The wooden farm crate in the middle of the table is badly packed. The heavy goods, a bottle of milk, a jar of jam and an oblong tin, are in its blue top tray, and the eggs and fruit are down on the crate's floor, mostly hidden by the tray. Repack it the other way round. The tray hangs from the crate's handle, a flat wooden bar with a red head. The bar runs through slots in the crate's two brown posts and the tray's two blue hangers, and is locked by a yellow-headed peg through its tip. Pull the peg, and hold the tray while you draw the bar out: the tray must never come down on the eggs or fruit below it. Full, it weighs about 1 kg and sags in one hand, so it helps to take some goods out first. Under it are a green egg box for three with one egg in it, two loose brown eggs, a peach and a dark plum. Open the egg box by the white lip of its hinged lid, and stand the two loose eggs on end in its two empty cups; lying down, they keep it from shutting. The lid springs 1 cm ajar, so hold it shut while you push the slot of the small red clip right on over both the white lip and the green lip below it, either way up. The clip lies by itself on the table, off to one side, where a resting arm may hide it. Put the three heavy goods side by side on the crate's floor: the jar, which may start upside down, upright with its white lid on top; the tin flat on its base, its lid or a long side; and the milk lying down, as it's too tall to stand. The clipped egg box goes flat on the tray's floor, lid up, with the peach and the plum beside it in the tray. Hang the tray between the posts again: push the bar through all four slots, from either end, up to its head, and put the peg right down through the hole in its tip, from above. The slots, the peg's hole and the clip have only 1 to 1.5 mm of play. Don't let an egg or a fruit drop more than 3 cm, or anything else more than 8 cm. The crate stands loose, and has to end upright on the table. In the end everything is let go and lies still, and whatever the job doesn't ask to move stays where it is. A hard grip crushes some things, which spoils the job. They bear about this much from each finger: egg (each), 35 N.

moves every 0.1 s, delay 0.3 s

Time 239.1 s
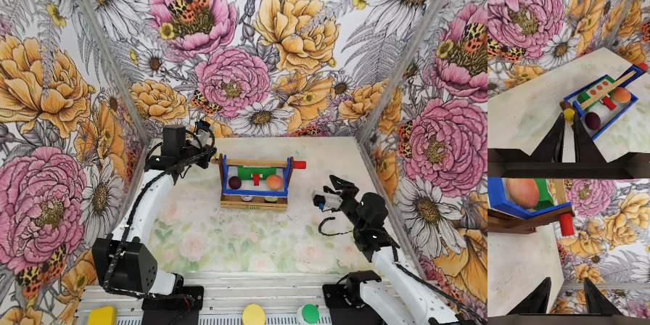C552 R576666360468517593518405524049 L474650383552551569582493443013

L501486504506500500490
L500490501504500500490
L500493500
L500494499
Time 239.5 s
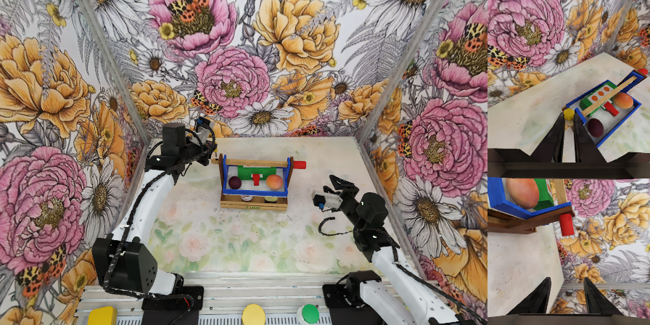C552 R576666360468517593518405524049 L475646385552545572582496443013

L500495499
L500496499
L500496498
L500496499
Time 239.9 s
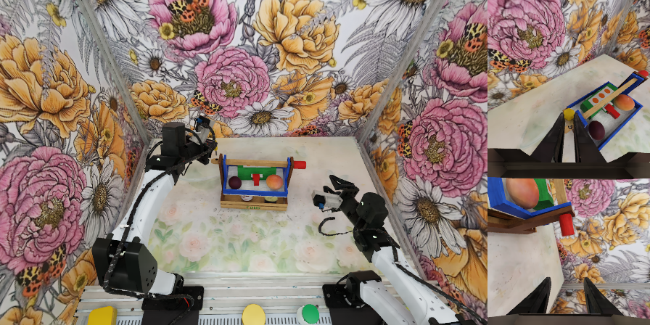C552 R576666360468517593518405524049 L475645385552543574582498443013

L500496499
L500496499
L500498499
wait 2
L500502499
L500502499
